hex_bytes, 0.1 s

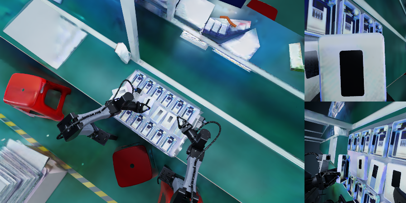R 178 1146 151, -46 37 81, 46 88 -14, 92. L -37 1211 242, 81 58 5, 56 -75 -36, 68. Camera 1317, 0 97 22, 100 0 0

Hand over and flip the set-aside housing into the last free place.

7FD82579E73180F79C00C81675D7CD8C87FE881573
